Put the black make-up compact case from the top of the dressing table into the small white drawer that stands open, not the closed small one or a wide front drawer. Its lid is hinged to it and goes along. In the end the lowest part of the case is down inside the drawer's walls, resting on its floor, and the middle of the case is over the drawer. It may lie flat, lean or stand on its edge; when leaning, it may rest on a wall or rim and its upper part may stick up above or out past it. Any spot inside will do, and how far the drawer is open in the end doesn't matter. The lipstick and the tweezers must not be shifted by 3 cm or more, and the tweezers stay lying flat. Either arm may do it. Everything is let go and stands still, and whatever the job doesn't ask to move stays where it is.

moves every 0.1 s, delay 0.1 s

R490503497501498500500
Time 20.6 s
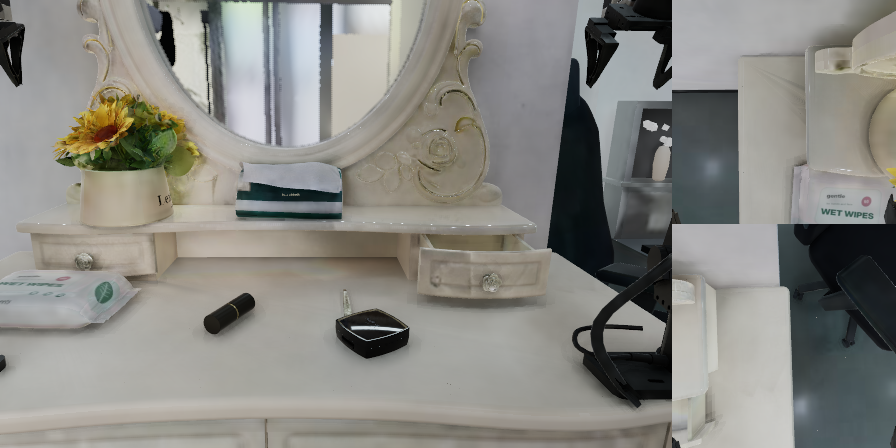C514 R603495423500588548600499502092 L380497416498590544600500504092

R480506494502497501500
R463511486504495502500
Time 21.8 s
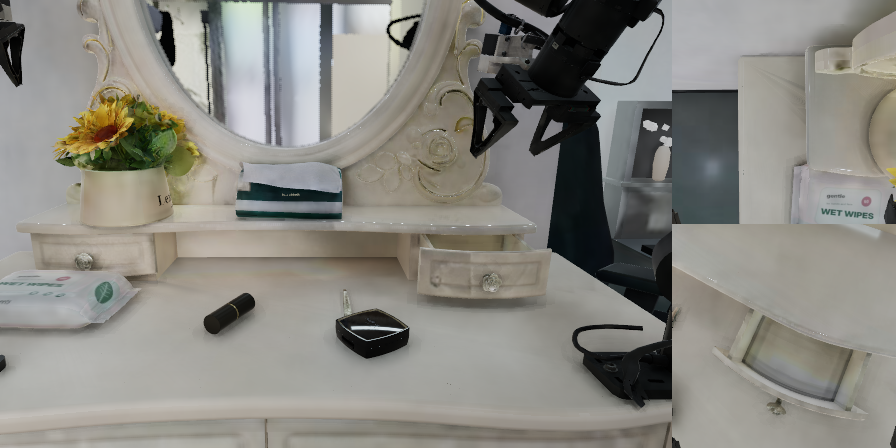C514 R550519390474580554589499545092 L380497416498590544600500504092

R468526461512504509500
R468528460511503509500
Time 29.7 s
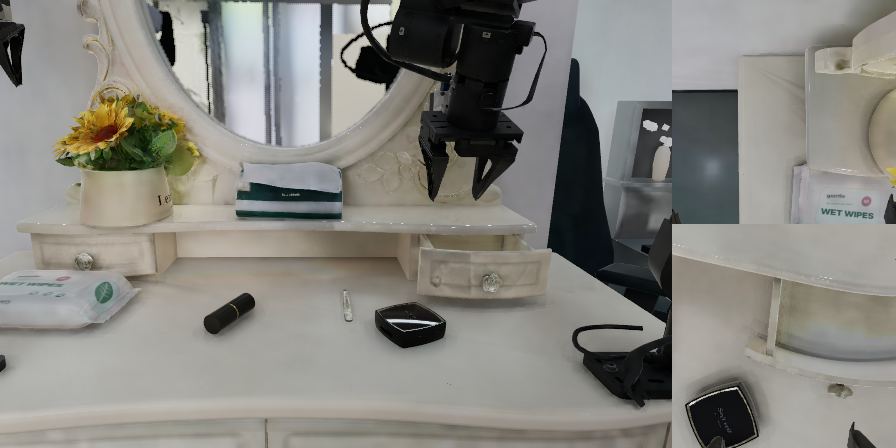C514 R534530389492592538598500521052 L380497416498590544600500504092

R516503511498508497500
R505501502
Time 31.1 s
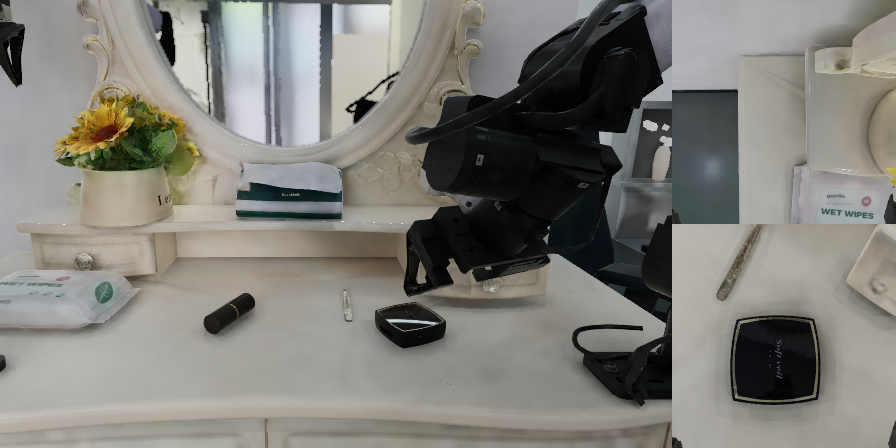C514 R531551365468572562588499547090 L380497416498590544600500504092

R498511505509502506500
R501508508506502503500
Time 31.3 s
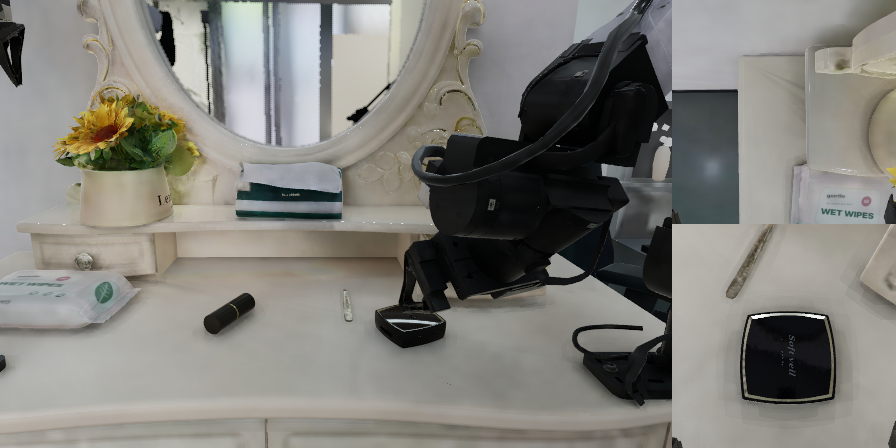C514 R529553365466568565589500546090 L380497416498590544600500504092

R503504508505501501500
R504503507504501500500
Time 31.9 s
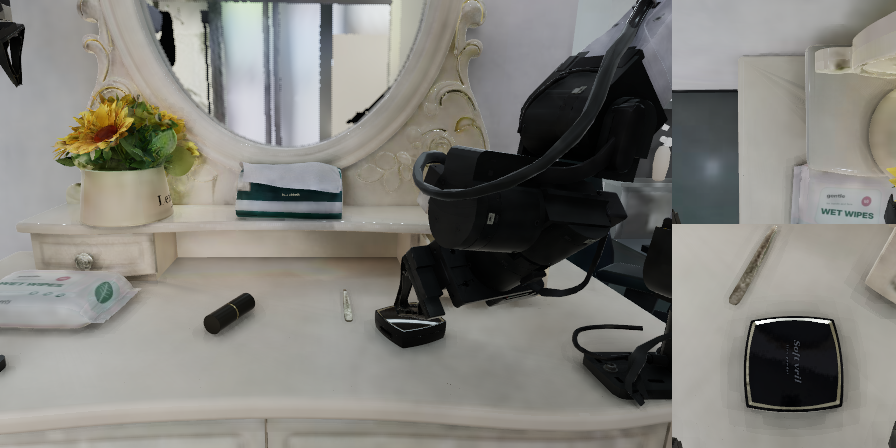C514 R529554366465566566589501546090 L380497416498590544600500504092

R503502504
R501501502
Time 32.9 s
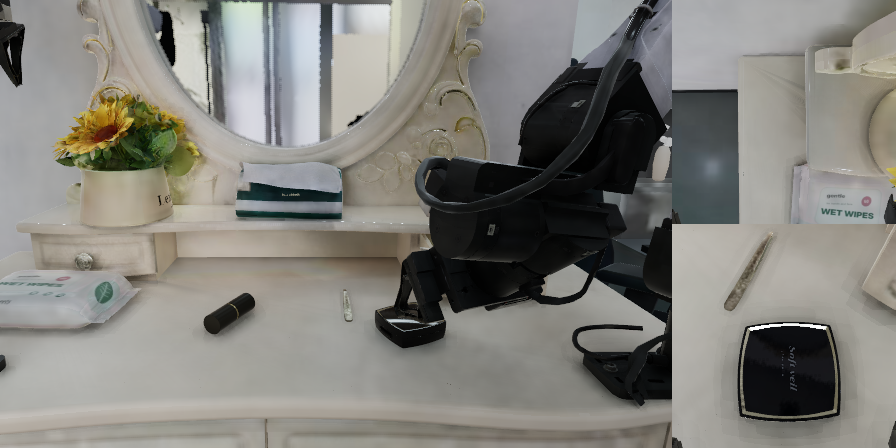C514 R528556368465564568589502545090 L380497416498590544600500504092

R494519517501499496500
R495518516501498495500
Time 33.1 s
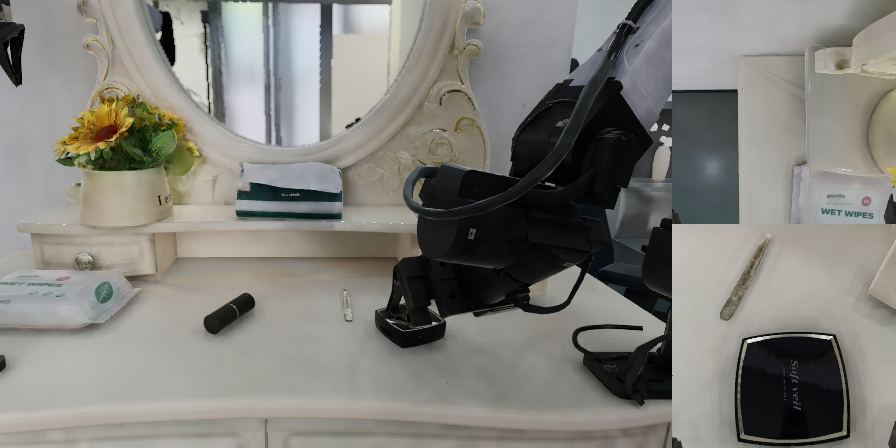C514 R527559371465563569590503543090 L380497416498590544600500504092

R497516512500497494500
R498513508499497495500
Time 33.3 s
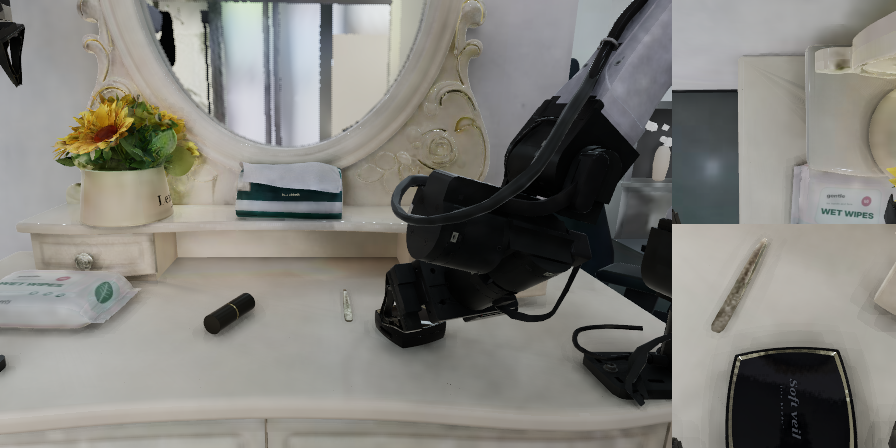C514 R526561374466563570590502543090 L380497416498590544600500504092

R498511506499497496500
R498510504498497496500
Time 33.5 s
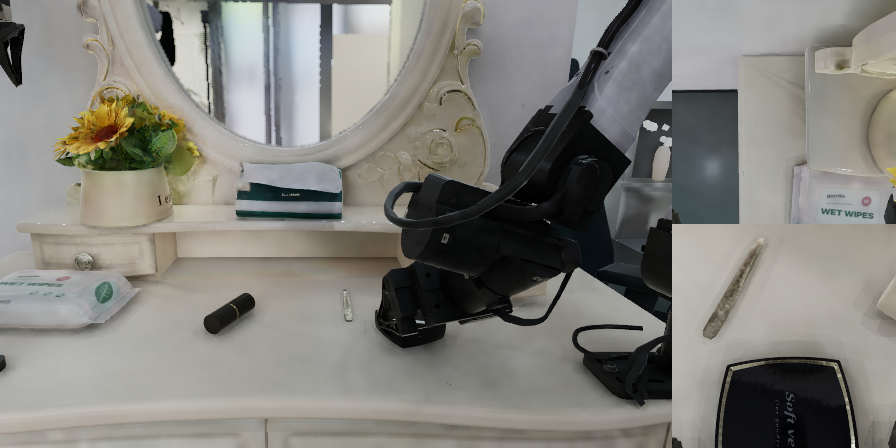C514 R525562375465563570590501543090 L380497416498590544600500504092

R498510504498498496500
R498509504498498497500
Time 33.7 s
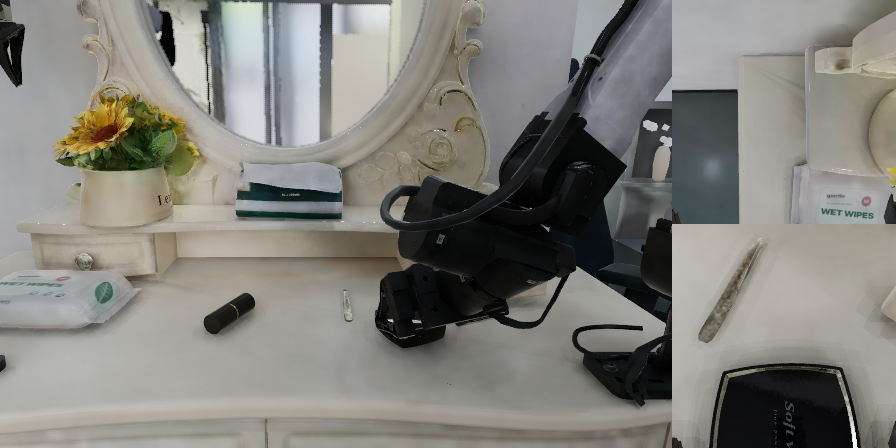C514 R525563377466563570590500544090 L380497416498590544600500504092

R497509503498498497500
R498509503498498497500
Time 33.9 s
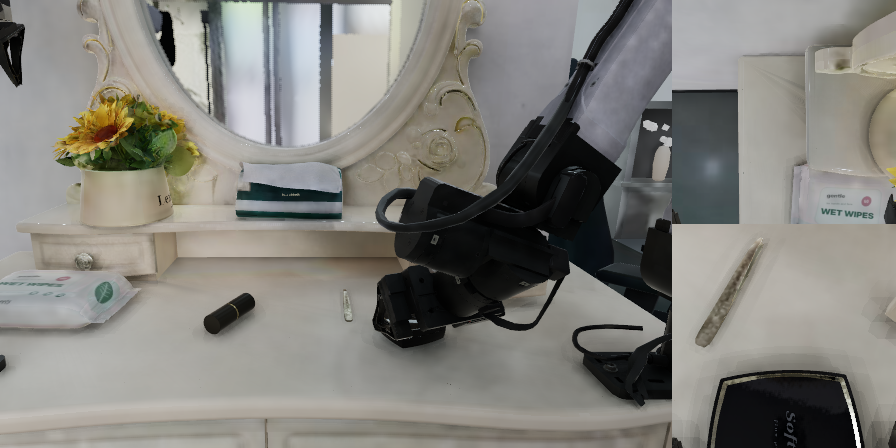C514 R525564378466563570590500544090 L380497416498590544600500504092

R499507501498498497500
R500505500498498498500
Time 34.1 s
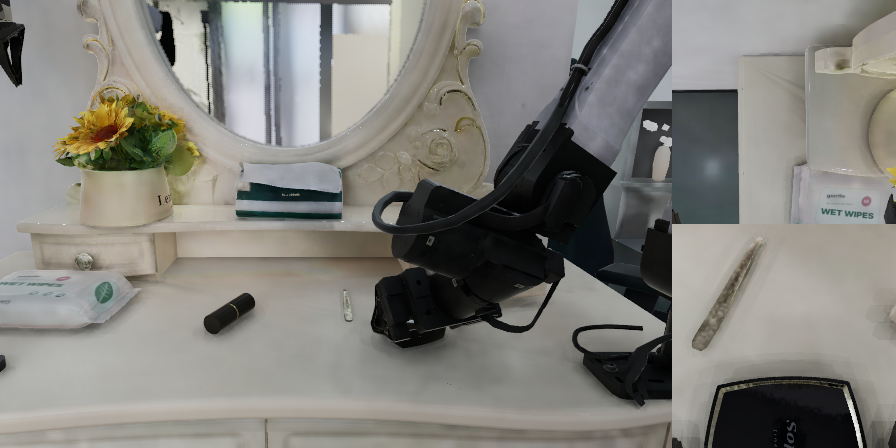C514 R524565378466563570590499544090 L380497416498590544600500504092

R500504498498498498500
R500504498497499499500
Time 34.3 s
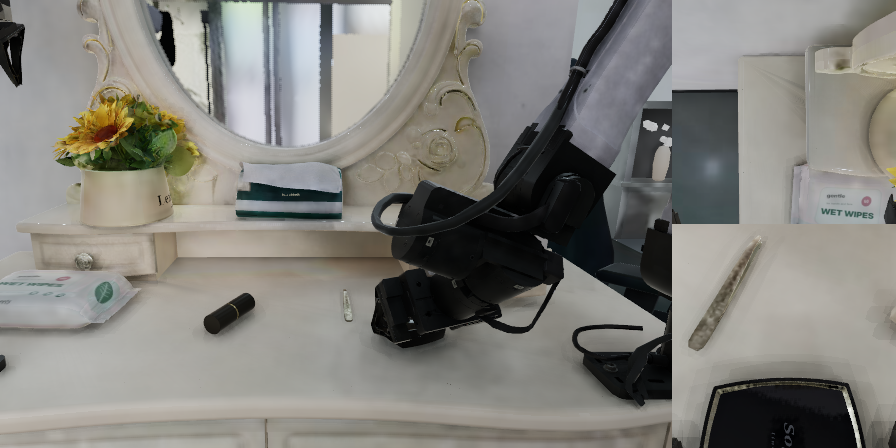C514 R524565378466563570590499544090 L380497416498590544600500504092

R499503498497499499500
R499503498497499499500
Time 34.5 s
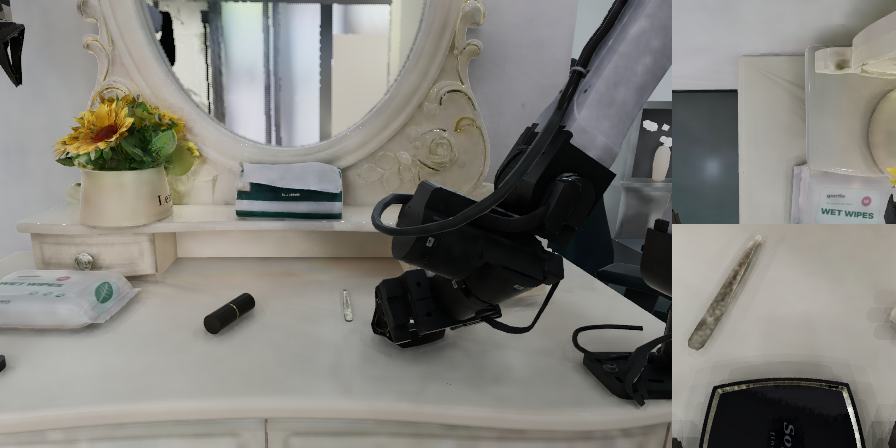C514 R524566378466564569590499545090 L380497416498590544600500504092

R499502498
R499501499
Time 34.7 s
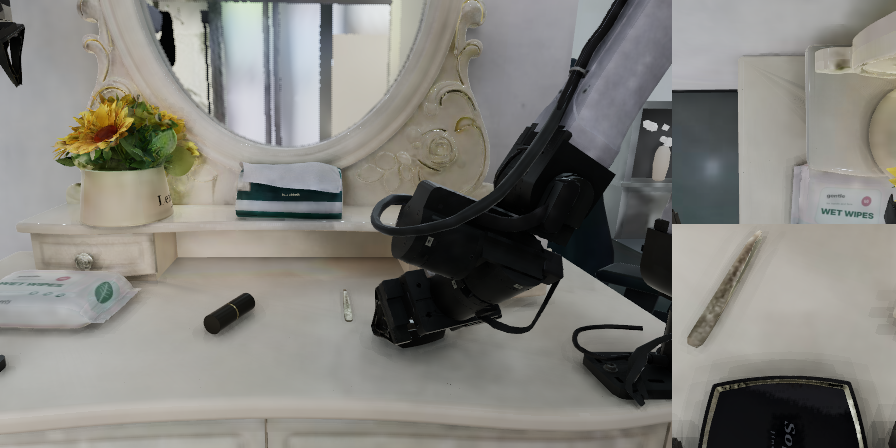C514 R524566378466565568589499545090 L380497416498590544600500504092

hold
hold
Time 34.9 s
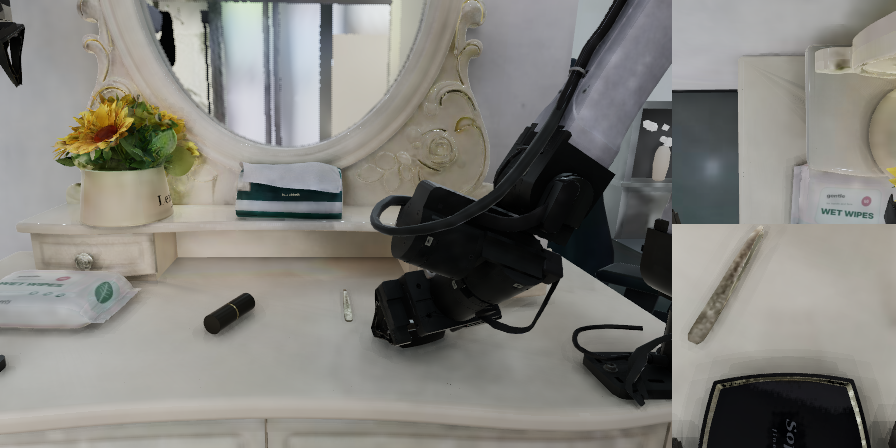C514 R524566378466565568589499545090 L380497416498590544600500504092

hold
hold
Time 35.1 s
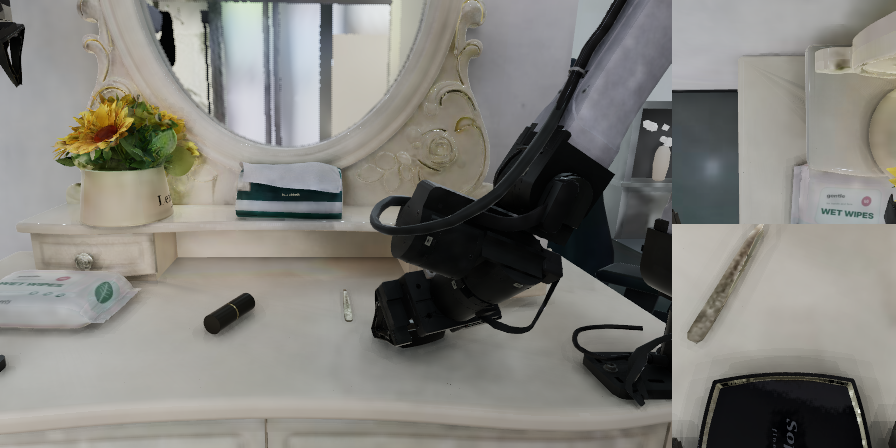C514 R524566378466565568589499545090 L380497416498590544600500504092

R500499500500500500461
R499499500501500500461
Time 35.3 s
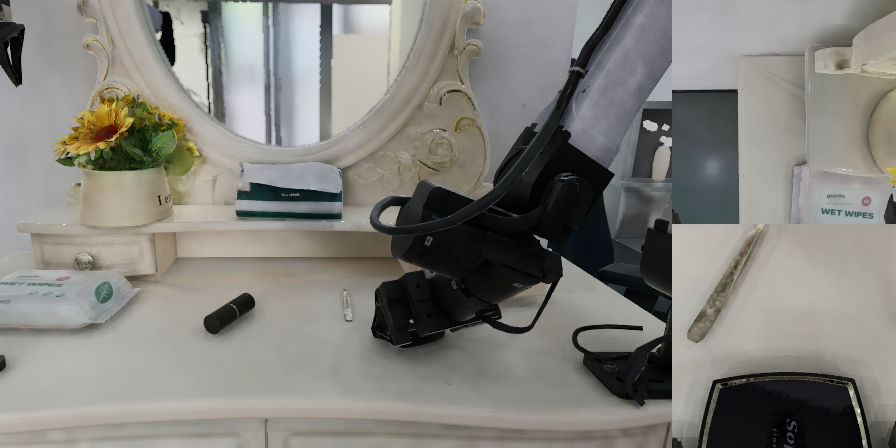C514 R524566378466565568589499545071 L380497416498590544600500504092

R499499500501500500481
R500499500501500500484
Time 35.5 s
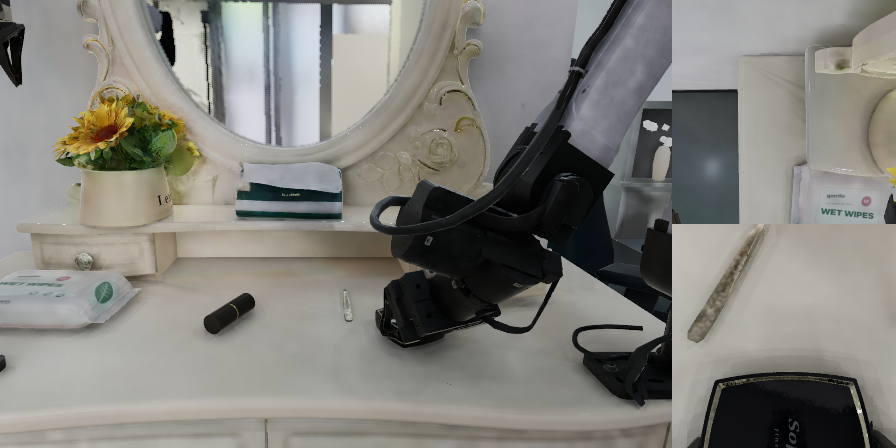C514 R524566378466566568589499545068 L380497416498590544600500504092

R499499500501500500484
R499499500501500500484
R500489500
R500479501
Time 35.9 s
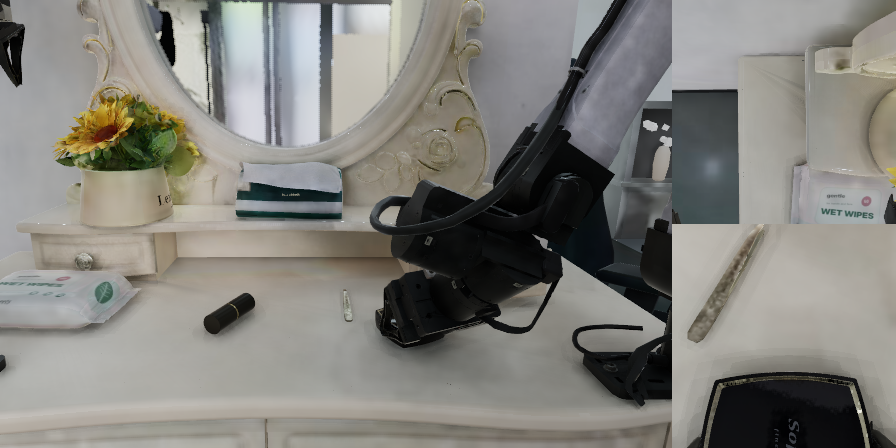C514 R525566378467566568589498545068 L380497416498590544600500504092

R500460502493505500490
R496443502485510502490
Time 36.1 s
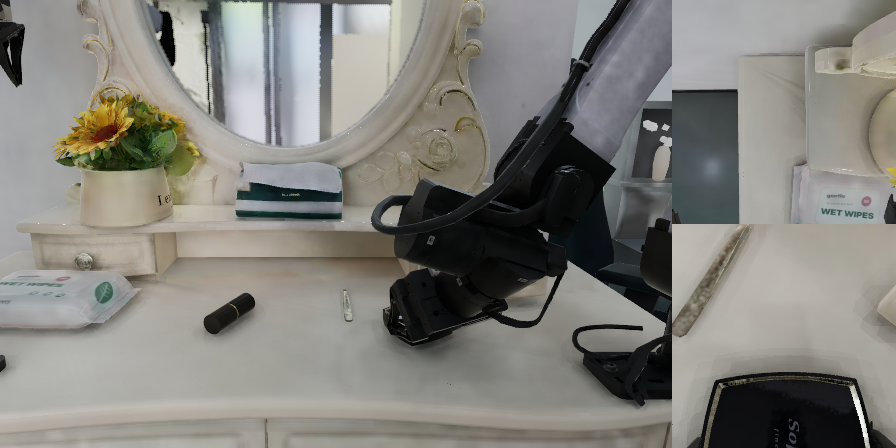C514 R529564379474568568589489545068 L380497416498590544600500504092

R494431505477515505490
R498430507472517506490
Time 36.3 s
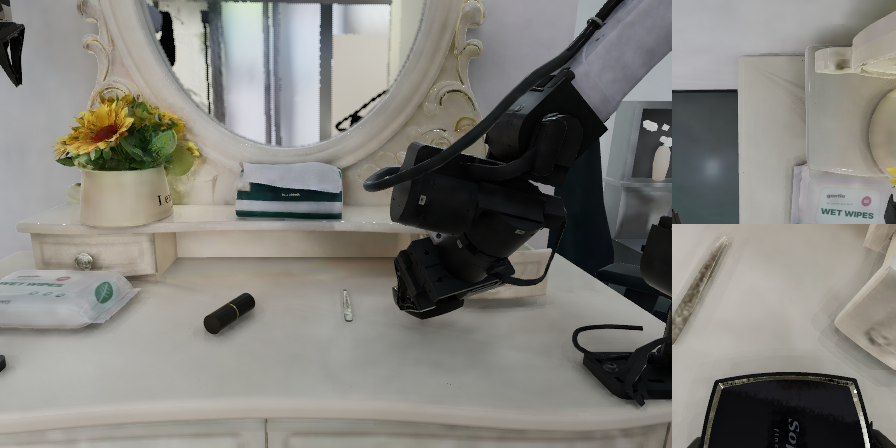C514 R530552381481575564592490538068 L380497416498590544600500504092

R509438512470517505490
R517445515469517504490
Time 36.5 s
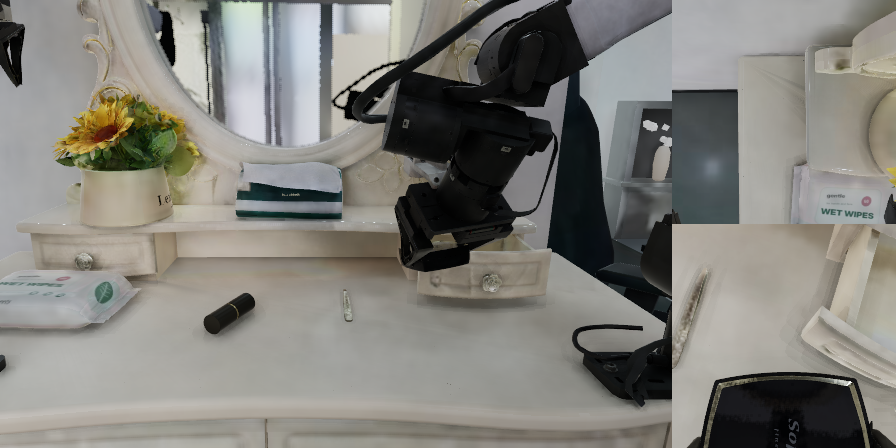C514 R533541384489583555596494528068 L380497416498590544600500504092

R527460521469515503490
R532473525469513502490
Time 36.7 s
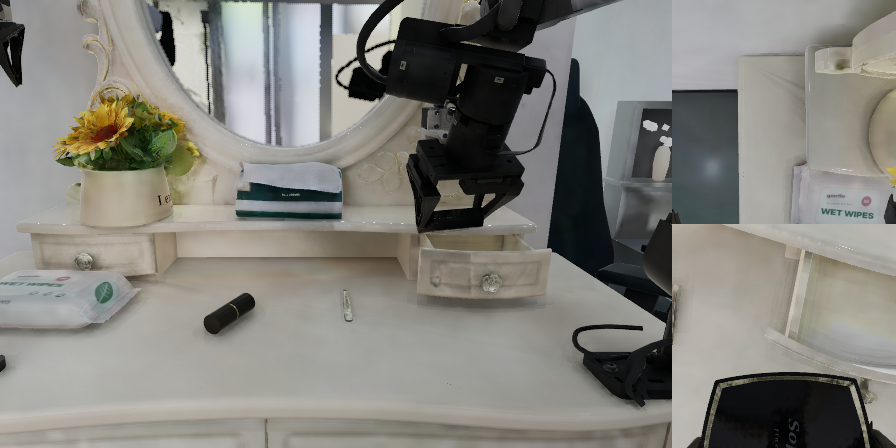C514 R539534389497591542599496515068 L380497416498590544600500504092

R530491522472509502490
R524503518475506502490
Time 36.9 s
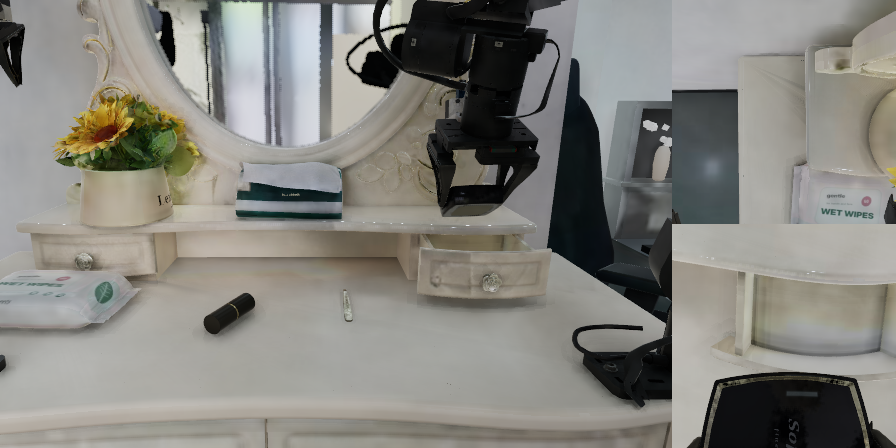C514 R548532395502596529600497503068 L380497416498590544600500504092

R514512510480502502490
R507513506484500502490
